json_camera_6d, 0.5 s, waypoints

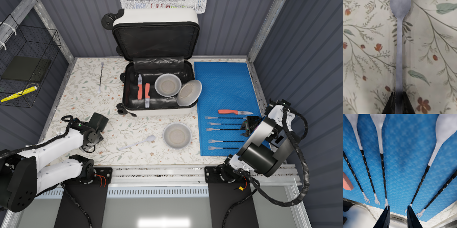R 331 84 842, -29 31 90, 7 95 -30, 24. L -396 131 865, -45 19 87, 69 -54 48, 11. Camera 827, 1 -52 -86
{"right": {"position": [0.331, 0.084, 0.842], "rotation": [0.954, 0.024, 0.299, 0.071, 0.950, -0.303], "gripper": 0.024}, "left": {"position": [-0.396, 0.131, 0.865], "rotation": [-0.562, -0.819, -0.112, 0.691, -0.540, 0.481], "gripper": 0.011}}

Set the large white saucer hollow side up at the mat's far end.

{"right": {"position": [0.282, 0.018, 0.854], "rotation": [0.872, -0.222, 0.436, 0.164, 0.972, 0.166], "gripper": 0.030}, "left": {"position": [-0.393, 0.133, 0.866], "rotation": [-0.573, -0.814, -0.096, 0.693, -0.543, 0.474], "gripper": 0.000}}
